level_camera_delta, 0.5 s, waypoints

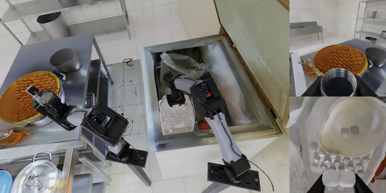R 62 935 575, -2 100 4, 99 1 15, 46. L -595 602 464, -85 7 53, 53 -1 85, 51. Camera 1044, -12 81 57, 99 14 0

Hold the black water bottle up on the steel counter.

R514560570517511500466 L637443559510543512479
